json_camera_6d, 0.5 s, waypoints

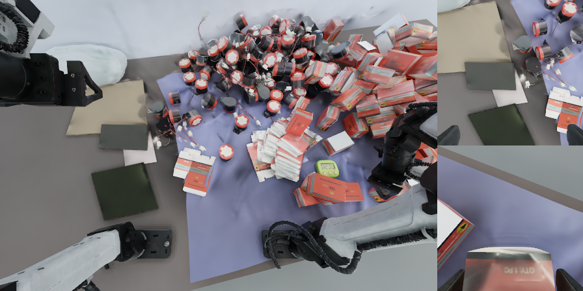R 516 126 496, 37 79 48, -81 53 -25, 78. L -278 -99 313, 0 -9 100, 100 0 0, 94. Camera 561, 0 -41 -91
{"right": {"position": [0.516, 0.126, 0.496], "rotation": [0.452, 0.298, -0.841, -0.811, 0.529, -0.249], "gripper": 0.078}, "left": {"position": [-0.278, -0.099, 0.313], "rotation": [-0.001, -0.996, -0.091, 1.000, 0.000, -0.001], "gripper": 0.094}}

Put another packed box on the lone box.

{"right": {"position": [0.516, 0.126, 0.496], "rotation": [0.451, 0.296, -0.842, -0.811, 0.529, -0.249], "gripper": 0.065}, "left": {"position": [-0.278, -0.099, 0.313], "rotation": [0.000, -0.996, -0.091, 1.000, 0.000, -0.001], "gripper": 0.094}}
